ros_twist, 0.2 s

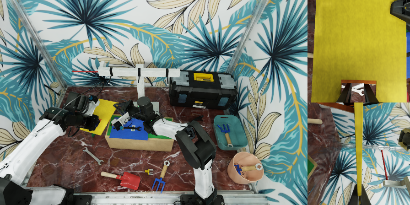R 401 112 224, 42 90 -11, 1 12 99, 3. L 311 198 209, 44 -22 -87, -29 -95 9, 23. Camera -108 -64 896, 62 -2 -78, 0 -100 2

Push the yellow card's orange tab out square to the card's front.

right_twist: {linear: {x: 0.008, y: -0.003, z: -0.005}, angular: {x: 0.00, y: 0.00, z: 0.00}}
right_gripper: {position: 0.000}
left_twist: {linear: {x: 0.013, y: -0.004, z: -0.001}, angular: {x: 0.00, y: 0.00, z: 0.00}}
left_gripper: {position: 0.023}
